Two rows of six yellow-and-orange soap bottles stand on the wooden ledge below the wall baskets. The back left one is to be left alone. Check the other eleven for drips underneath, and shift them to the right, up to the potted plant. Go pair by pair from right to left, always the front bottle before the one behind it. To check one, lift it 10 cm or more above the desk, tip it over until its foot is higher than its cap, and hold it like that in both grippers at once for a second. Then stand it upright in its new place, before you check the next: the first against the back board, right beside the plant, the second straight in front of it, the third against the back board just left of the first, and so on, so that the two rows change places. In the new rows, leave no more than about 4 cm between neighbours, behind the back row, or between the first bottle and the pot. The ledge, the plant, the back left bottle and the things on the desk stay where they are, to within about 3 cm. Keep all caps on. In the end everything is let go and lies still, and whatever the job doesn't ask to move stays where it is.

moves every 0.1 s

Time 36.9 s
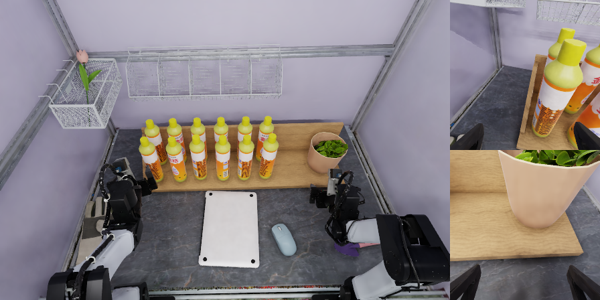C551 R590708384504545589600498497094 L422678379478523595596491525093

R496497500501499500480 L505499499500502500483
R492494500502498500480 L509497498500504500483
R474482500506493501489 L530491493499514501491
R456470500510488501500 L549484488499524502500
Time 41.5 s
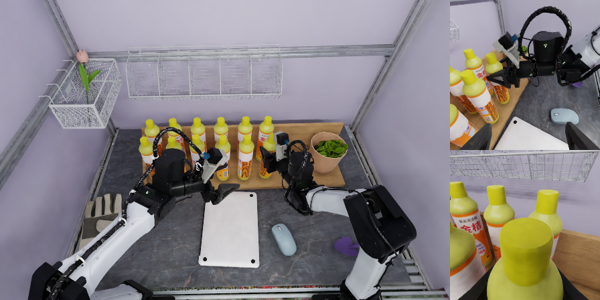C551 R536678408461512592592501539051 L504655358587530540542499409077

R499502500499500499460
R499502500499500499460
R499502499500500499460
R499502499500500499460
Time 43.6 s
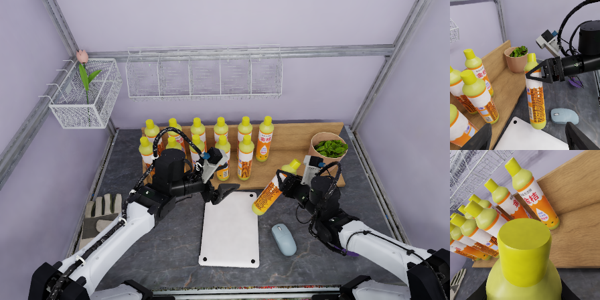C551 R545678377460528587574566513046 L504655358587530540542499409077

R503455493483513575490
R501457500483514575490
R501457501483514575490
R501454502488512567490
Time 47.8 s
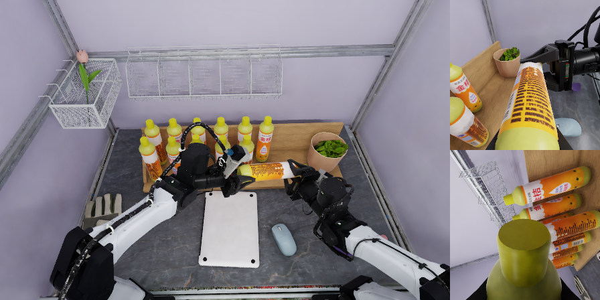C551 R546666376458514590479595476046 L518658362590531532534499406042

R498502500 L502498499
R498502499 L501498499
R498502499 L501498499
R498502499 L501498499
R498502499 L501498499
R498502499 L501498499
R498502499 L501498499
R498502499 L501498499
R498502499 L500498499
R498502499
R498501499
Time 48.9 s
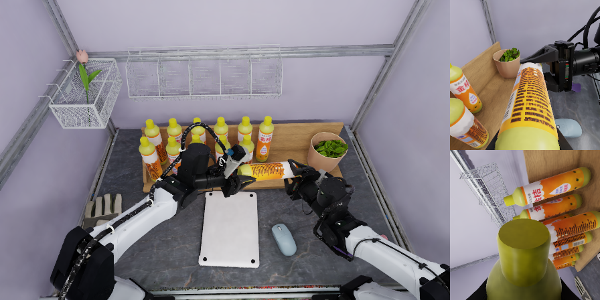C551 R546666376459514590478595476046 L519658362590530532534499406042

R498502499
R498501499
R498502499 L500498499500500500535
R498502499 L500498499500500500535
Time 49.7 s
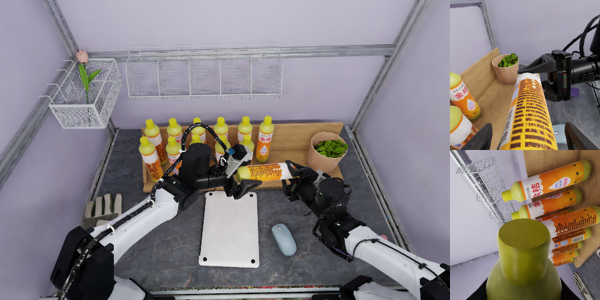C551 R544666375456514589479594475046 L520656361591527532533499406075

R504502502 L493507499498500504500
R503501502500501499490 L492504499
R503501501505501489490 L477495494
R504501501509501480490 L464488488
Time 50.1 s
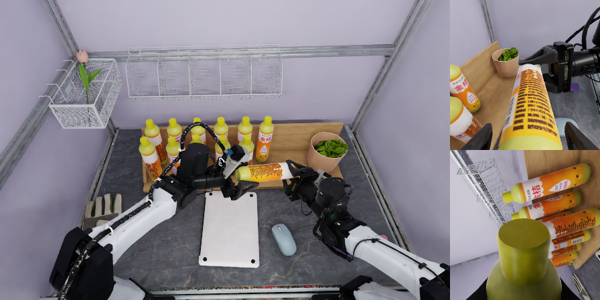C551 R545666376457514589482596477046 L516657361590530532534498406075

R509501501516505464490 L453483484501499500500
R513501501521509451490 L451485480501499500500
R520501505522513441490 L468497486498499501500
R523501507522516435490 L483508494496498502500
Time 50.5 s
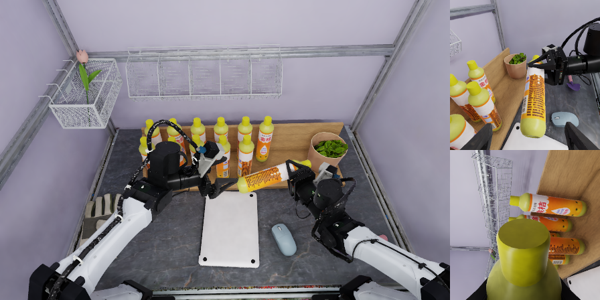C551 R548666377468514594524597494046 L502648358589526537538502408075

R530501524520518431490 L496515501495497502500
R535501539517520428490 L500516505495496502500
R538497554513520427490 L501514505496496502500
R541485563513520427490 L501511506497495502500
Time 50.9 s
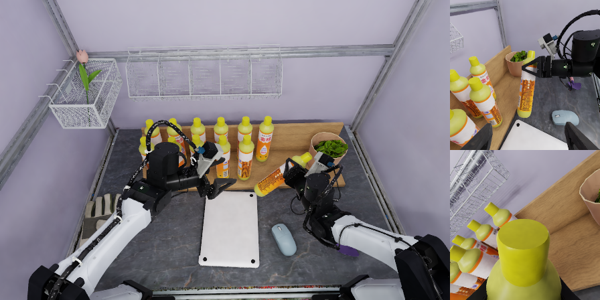C551 R556675388491519598581558496046 L501650359588528539540501408075

R540473566512519435490 L501511505497496502500
R537471565510518441490 L501510504497497501500
R531474563507514457490 L501510504497498501500
R527480562505511471490 L501510503498498501500
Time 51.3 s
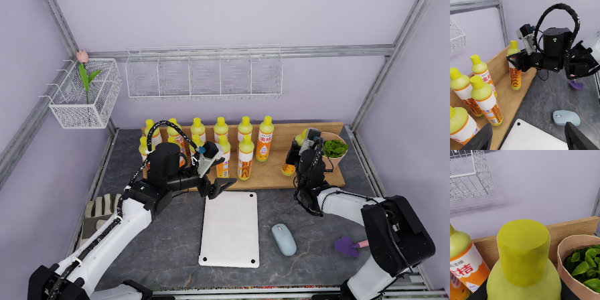C551 R566672411513512598598511486046 L502650359587528540542500409075

R521485558504507483490 L501509503
R517489555503504490490 L501506502
R509497540502502494490
R504504527501500495490
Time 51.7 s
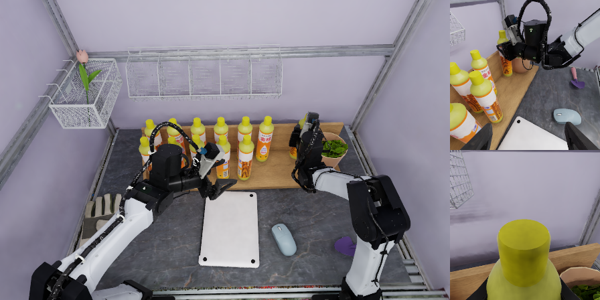C551 R572671428520508598598503480046 L502653360586530541543499410075

R499509512500499496490
R497509505501499497490
R498501502502500497490
R499493501503500498490
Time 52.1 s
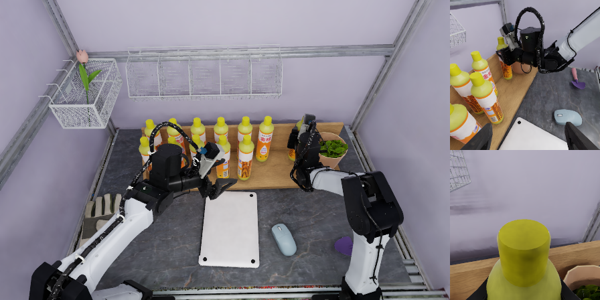C551 R572676430519510598598501481046 L502652360586529541543500410075

R500490500504500498490
R500491500503500498490
R500492500503500498490
R501493500502501498490
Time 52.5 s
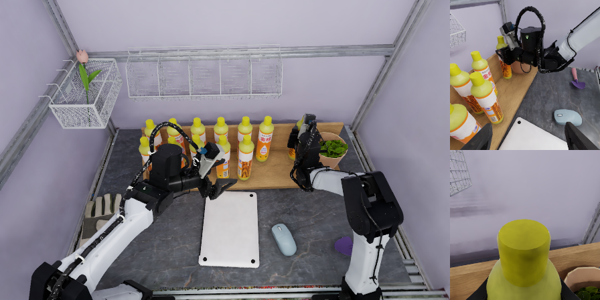C551 R572675430519509598598501481046 L502652360586529541543500410075

R501494500502501498490
R500496500
R500496500
R500498500
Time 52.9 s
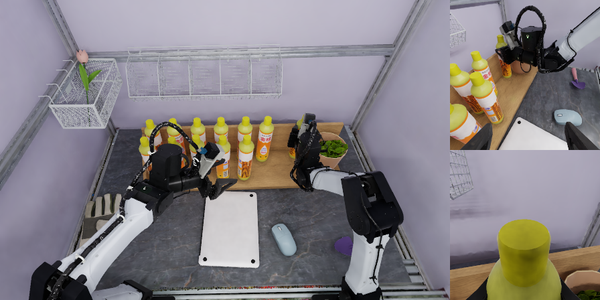C551 R572674430519507598598500481046 L502652360586529541543500410075

hold
hold
hold
hold
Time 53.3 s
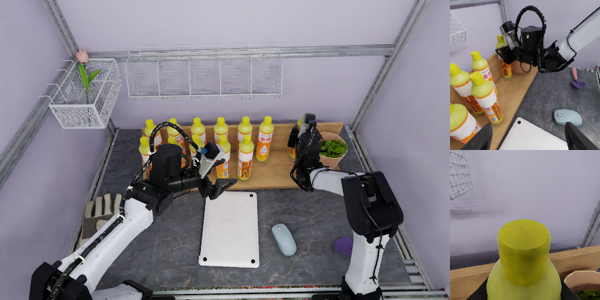C551 R572674430519507598598500481046 L502652360586529541543500410075

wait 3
R500502500
R500505500
R500510500
R500516500
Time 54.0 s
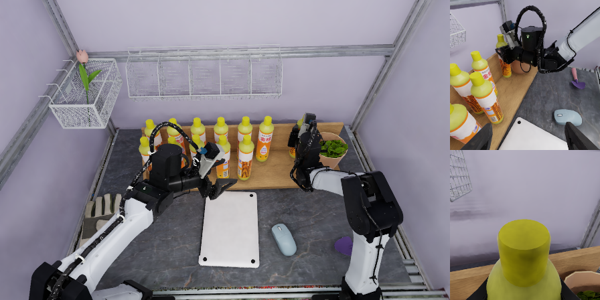C551 R572674430520506598598500480046 L502652360586529541543500410075

R500517500499499500521
R500516499498499500521
R499513497498499500519
R499524497493499498500
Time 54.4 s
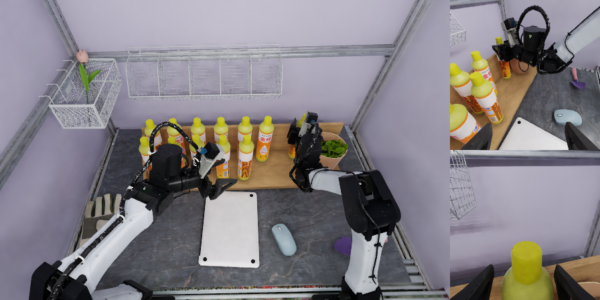C551 R572669431520496598598505481066 L502652360586529541543500410075

R499535495488499497500
R498540493485499497500
R493542477484498496500
R489542462484497496500
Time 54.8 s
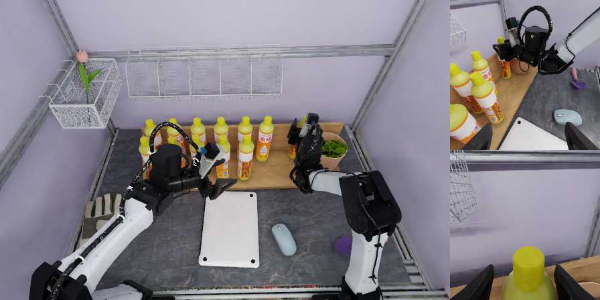C551 R572670428519496598598505481066 L502652360586529541543500410075

R472539454484487496500
R454529456486477496500
R437527464486465495508
R425532469485456494508
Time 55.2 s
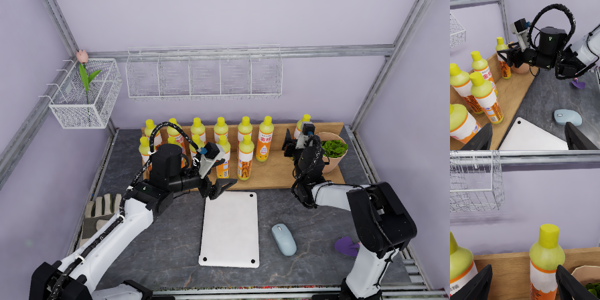C551 R560667416500496600600504500071 L502652360586529541543500410075

R430539476483458493500
R439546478482462492500
R459550482481474492500
R474548485482483493500
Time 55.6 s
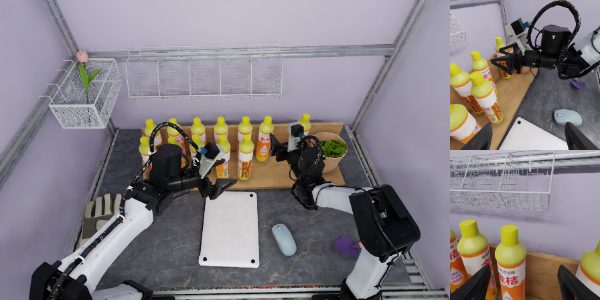C551 R546667413470496595595501530073 L502652360586529541543500410075

R484546488482490493500
R489545489483493494500
R492544490483495494500
R493542490484496494500
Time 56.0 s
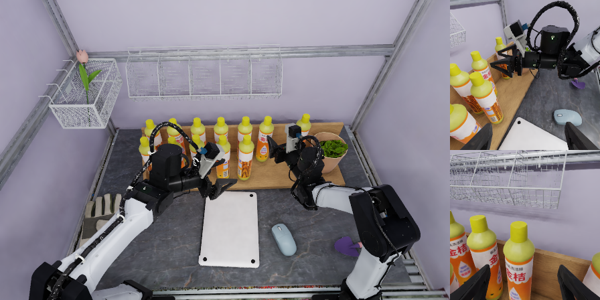C551 R543668412465499594594500535073 L502652360586529541543500410075

R495541491485497495500
R498536493486498495500
R500528496489499496500
R501520498492500497500
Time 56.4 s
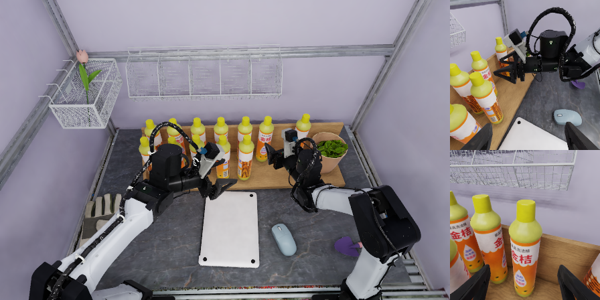C551 R542675410462509592593501538073 L502652360586529541543500410075

R501513499495500498500
R501508500497501499500
R501503500
hold
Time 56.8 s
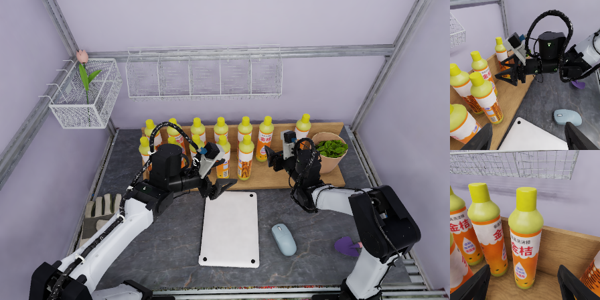C551 R542678410462513592593501538073 L502652360586529541543500410075

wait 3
R499499504
R498498508
R492499523
R486499538
R480503551500499500500
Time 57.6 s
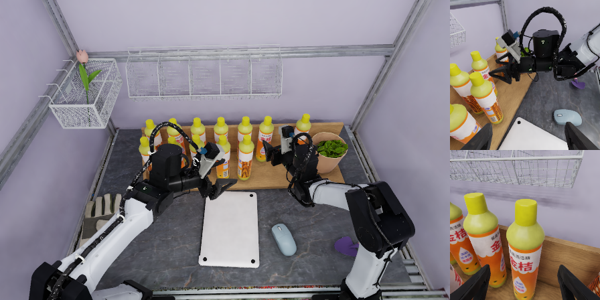C551 R540675416462510592593501538073 L502652360586529541543500410075

R479511553
R483515540497499499500
R488515528496499499500
R493514514497500499500
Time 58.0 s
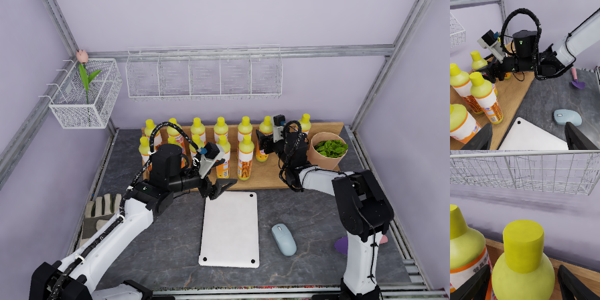C551 R535676427462511592592501538073 L502652360586529541543500410075

R496512509
R497511507
R497511507
R497511507
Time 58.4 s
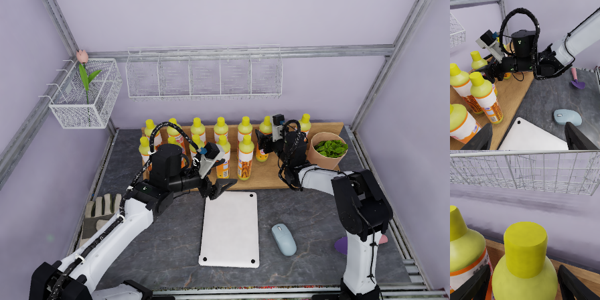C551 R535676428462511592592501538073 L502652360586530541543500410075

R497511507
R498510505498499500460
R499505502499499500460
R499500501500500500460
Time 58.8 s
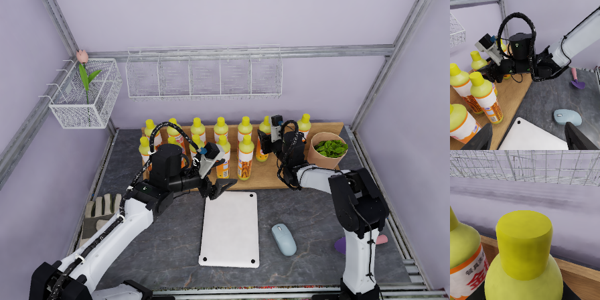C551 R534679429462513592592501538047 L502652360586530541543500410075

R500499501500500500460
R500499501500500500460
R500499501500500500460
hold
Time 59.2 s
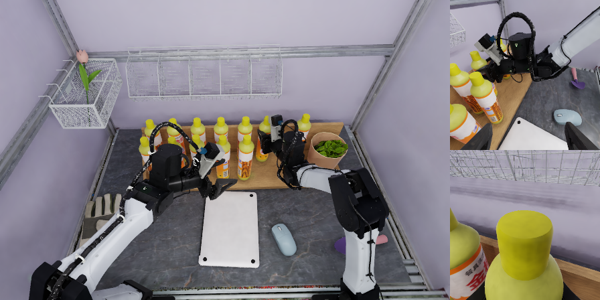C551 R534679429462513592592501538046 L502652360586530541543500410075

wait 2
R500496500
R500494500501500501490
R500479500503500501490
R500463500504500502490
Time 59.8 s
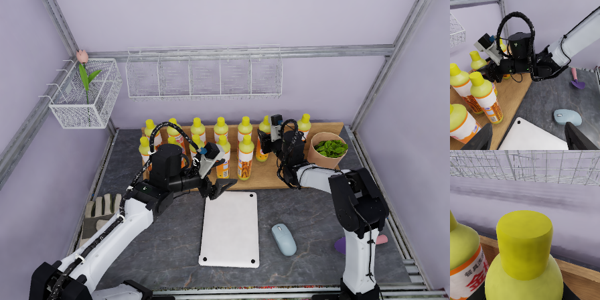C551 R534679430462514591592501538046 L502652360586530541543500410075

R501455499504500502490
R501446497505500502490
R507447484507500503490
R512447472509500504490
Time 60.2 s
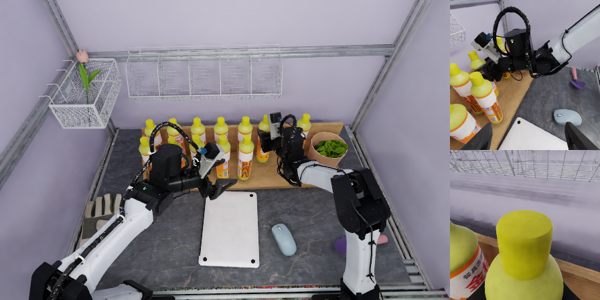C551 R535679429462520590592501538046 L502652360586530541543500410075

R520447452510500506490
R527446439511500508490
R530446431507502520490
R529446430503504533490
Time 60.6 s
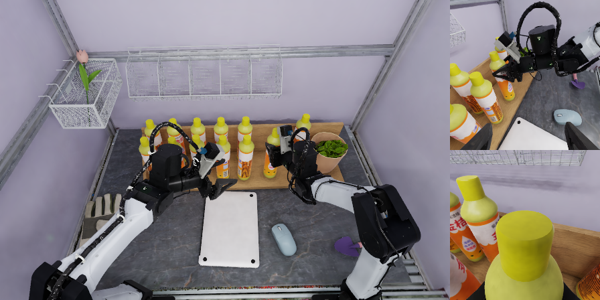C551 R540679412462525589592504538046 L502652360586530541543500410075

R524446431497506549490
R519447432492508560490
R510448435489509567490
R504449438486510571490
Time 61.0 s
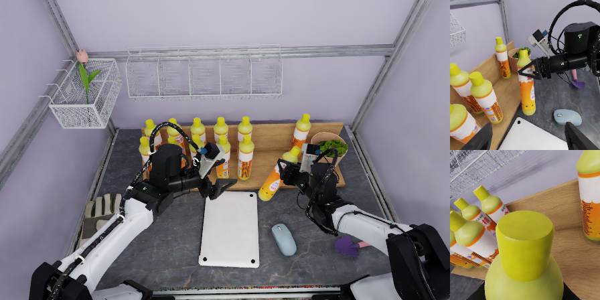C551 R548678387462526589582554519046 L502652360586530541543500410075

R496453453484511573490
R493458467482511574490
R496463485480513573490
R501467494479515573490
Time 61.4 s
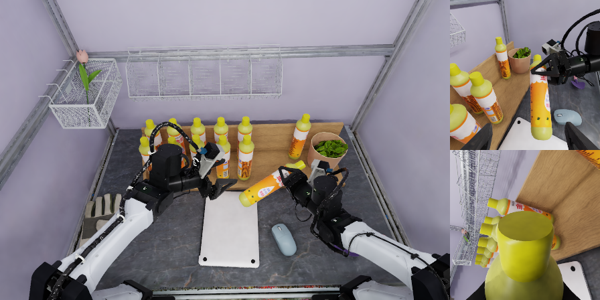C551 R544676376457527586537593490046 L502652360586530541543500410075

R504464498484514565490
R504460500490512557490
R503459500498509542490
R502458499504506530490
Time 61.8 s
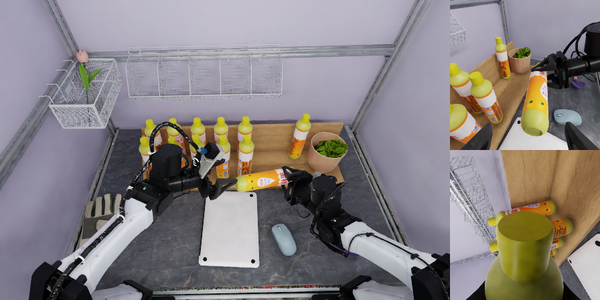C551 R544677376458528586497595468046 L502652360586530541543500410075

R502458499509504521490
R502458499512503516490
R501457499513502513490
R501457499514502512490
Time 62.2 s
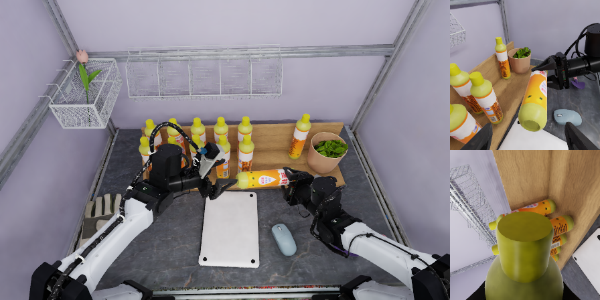C551 R545677376459528587487592464046 L502652360586530541543500410075

R500456500514501510490
R500461501514500509490
R500469503512500506490
R499478504509500504490
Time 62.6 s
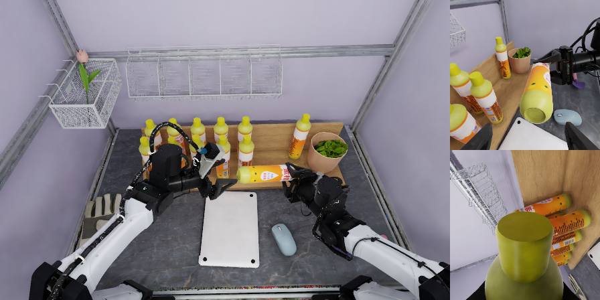C551 R545669376458519589480594471046 L502652360586530541543500410075

R500485503507500502490
R500489502505500502490
R500493502503500501490
R500497501
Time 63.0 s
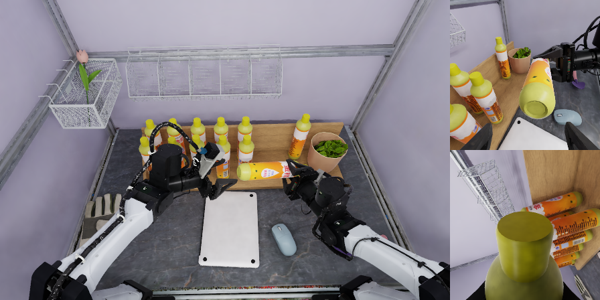C551 R545666376458513590478594475046 L502652360586530541543500410075

hold
R500502501
R500502501
R500502501 L503501499500501500500
R500502500 L507502498
R500502500 L521506500500504500500
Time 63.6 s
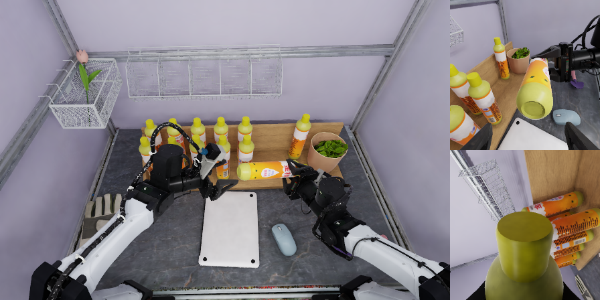C551 R545666376458513590478594476046 L503652359587530539541500409075

L534510503500506500500
L541512511500507500500
L542506518502506499500
L530493520505503497500
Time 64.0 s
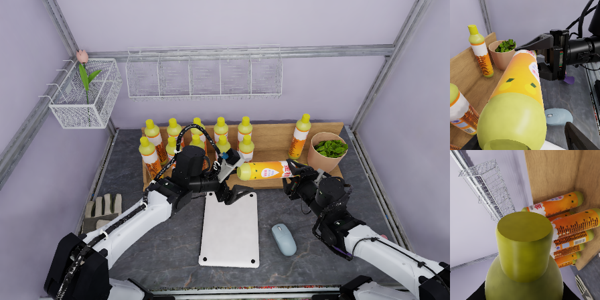C551 R545666376458513590478594476046 L516662359589535528532495405075

L520485517507501496500
L509482512507499496460
L506482510506498496460
L504484508505499497476
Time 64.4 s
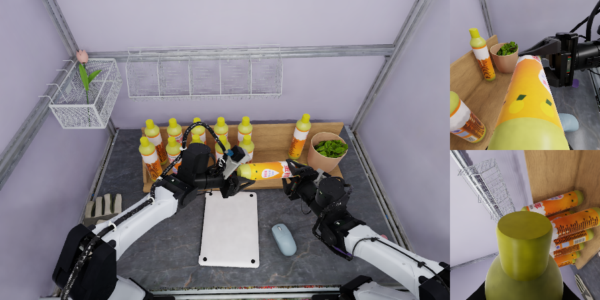C551 R544666376457513589478594476046 L518662362589534530533496406041

R501502501 L506484504505501497492
R501502501 L506484504505501497493
L506484504505501497493
L506485504504501497493
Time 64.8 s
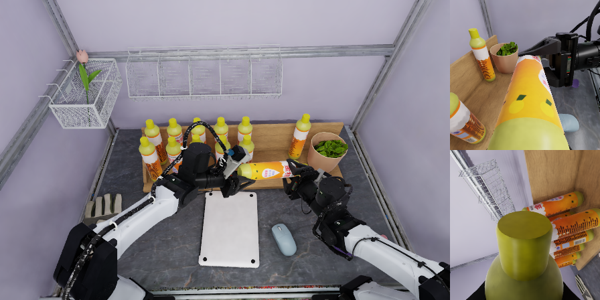C551 R545666376457513590478594476046 L518662362589534529532496405040

L504485503504500497490
R499502500 L503485502504500497490
R498502499 L503486502504500496504
R498503499 L502487502504500497500
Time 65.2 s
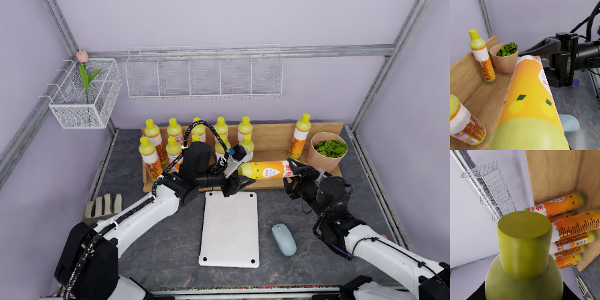C551 R545665377458513590477595476046 L519661362589534529532497405040

R498503499 L502487502504500497490
R498503499 L502487502504500497490
R498504499 L502488501503500497504
R498504499 L502489501503500497500
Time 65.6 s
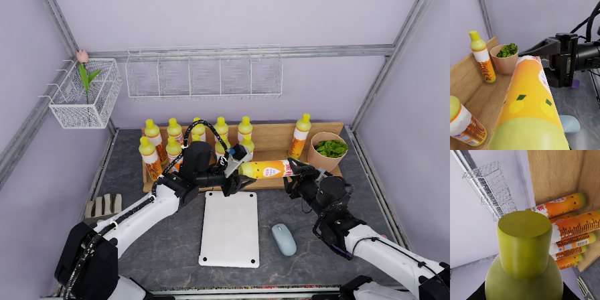C551 R546665377459512590477595477046 L519660363590534529532497405040

R498505499 L502490501503500497500
R498505499 L501491501503500497490
R498506498 L501491501502500497490
R498506498 L501492501502500498504
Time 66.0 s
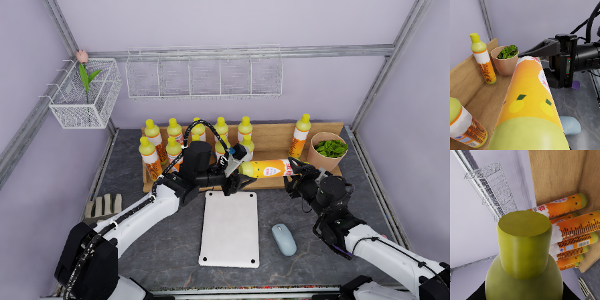C551 R546664377459511591477595477046 L519660363590533530532498405040

R498507498 L501493501
R498507498 L500493501
R498507498 L500494501502500498490
R498507498 L500494500
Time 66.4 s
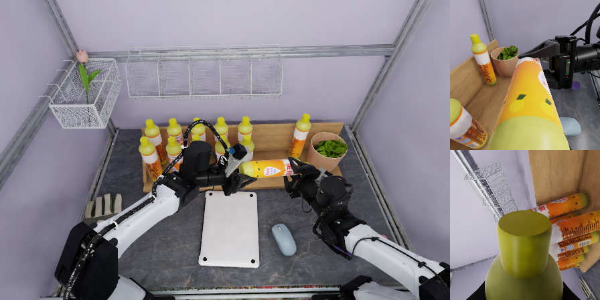C551 R546664377459511591476594477046 L519659363590532530532498405040

R498507498499498498490 L500494500501500499537
R497507498498498498490 L500495500501500499537
R498507498499499498490 L498500499500500501523
R503496501 L492528497492499507500
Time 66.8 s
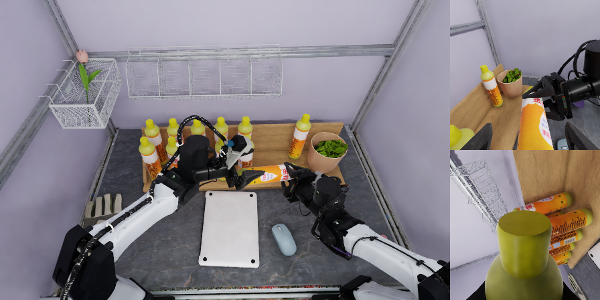C551 R544670376457519588482594471046 L522646364593518532531507405076

R505486503505502503490 L491546497487499511500
R505482504506502504490 L492549498486499512500
R504482503507502504490 L491545496486499511500
R503482503507502503490 L490536496488499510500
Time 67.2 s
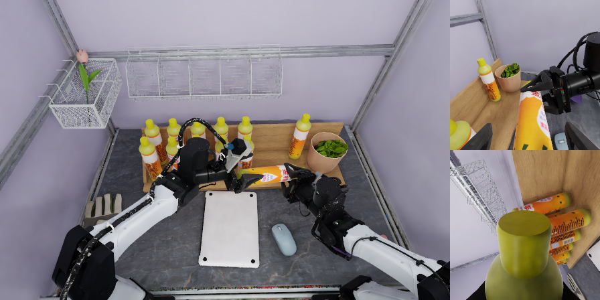C551 R544670376457519588482594471046 L521651363593522531531505405076

R506484503510501493490 L475524492490499508500
R509488502513501483490 L461513487492499507500
R522493502518505466490 L444505482493498505500
R534494502522509453490 L438498478494498504500
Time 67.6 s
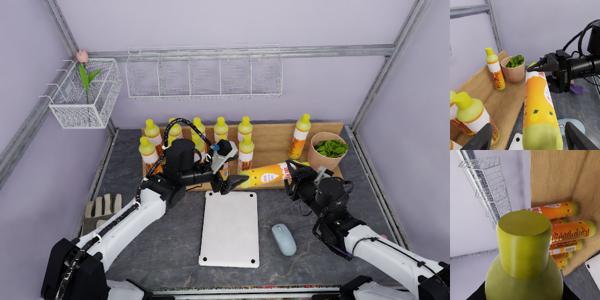C551 R547667376460514591498599484046 L508650363590524535535504407076

R547498511523514441490 L446503482493497504500
R555501522521518435490 L458513488491496504500
R556504539518520430490 L470523493489495504500
R553507552514519428490 L474527497488494504500
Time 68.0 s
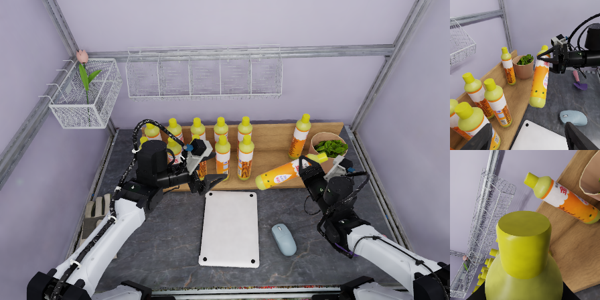C551 R563668384482512598553585499046 L494648362588524542542505409076

R539505560511514426490 L482523497489495504500
R526493564511507427490 L487517495491497503500
R512481561511501433490 L493514493492499503500
R504478559511497440490 L495515493492500503500
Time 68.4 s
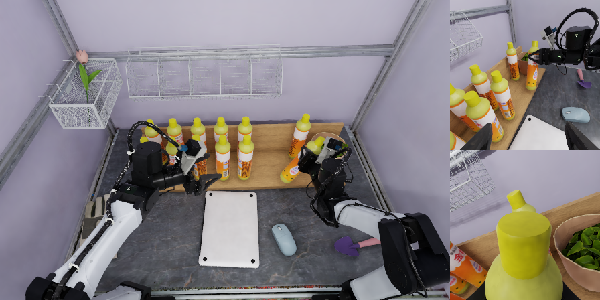C551 R571674403497514599594533498046 L491649363586525545545504411076

R501486544508497456490 L496515493492500503500
R500498531505498470490 L497514493492500502500
R499507516503499482490 L497514493492500502500
R498511509501499489490 L497514493492500502500
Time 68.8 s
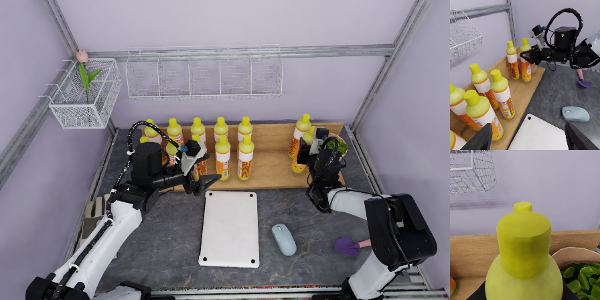C551 R572674412499510599600505500046 L491650362586526545545503411076

R498505506501499494490 L497513493493500502500
R499499504502499496490 L498511494494500502500
R499497503502499497490 L499508496496500501500
R499499503501500497490 L500505498
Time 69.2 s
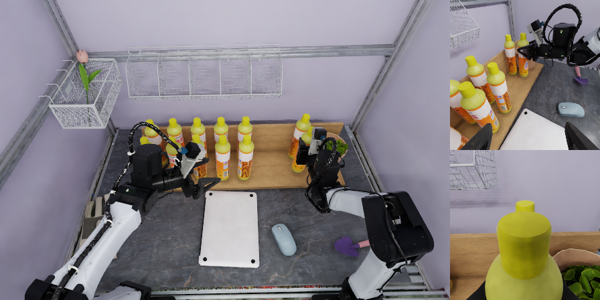C551 R571674413498508600600503501046 L490653361585529543545499411076

R499501503 L500502499
R500502503
R500502502
R499501502
